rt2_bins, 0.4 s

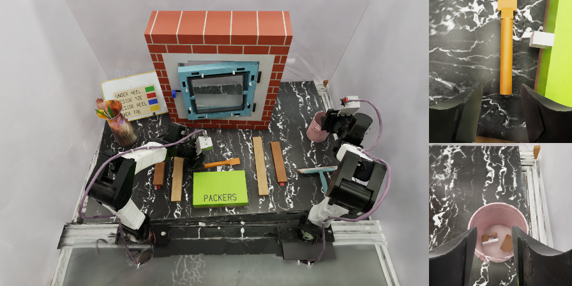R 424 -449 157, 97 2 -25, 2 -100 0, 44. L 290 80 57, 14 -75 -65, -98 -18 0, 47. Camera -179 -1 964, 52 3 -85, -1 -100 -4

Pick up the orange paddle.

0 129 127 129 127 127 129 126 128 128 126 128 129 128 122
